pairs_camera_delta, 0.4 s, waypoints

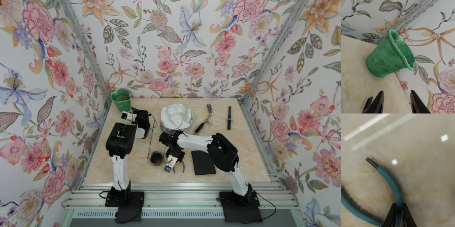R 26 299 904, -3 71 70, -90 -33 30, 9. L -269 -18 1001, -62 -53 58, 43 -85 -31, 34. Camera 901, 0 -64 -77

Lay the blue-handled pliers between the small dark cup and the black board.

R: position x=-2 y=-5 z=-2 rotation rx=+0.5 ry=-0.3 rz=+0.6 grip=-9 | L: position x=+0 y=+0 z=+0 grip=-1
